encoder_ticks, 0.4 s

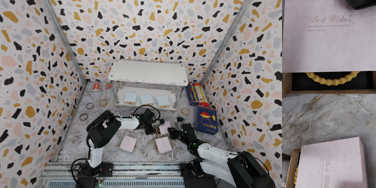R joints 24 63 6 21 -8 29, 244 -166 50, 67 46 -58, 19 -87 -46, 2. L joints -49 112 61 -8 17 27, 255 -65 26, 11 -57 -81, -98 -17 -1, 43. Camera -117 52 870, 64 -2 -77, -1 -100 2
2324,2768,2118,2285,1958,2373,2,1489,3323,2748,1956,2238,2352,43

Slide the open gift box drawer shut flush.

2322,2775,2109,2230,1966,2372,3,1460,3386,2832,1955,2235,2317,44
